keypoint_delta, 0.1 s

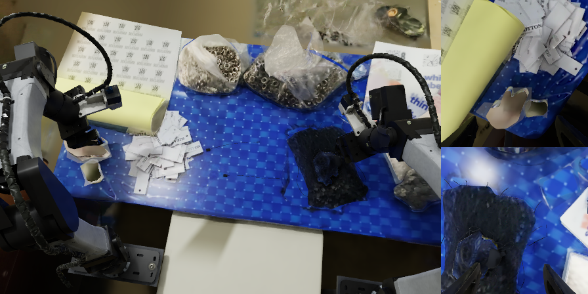R 316 819 320, -9 95 30, 92 -3 39, 69. L -298 758 342, 23 97 10, 37 0 -93, 85. Camera 900, 0 93 36, 100 1 0

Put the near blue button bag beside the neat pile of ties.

R549487560513505464490513463 L500500500502500496498500504
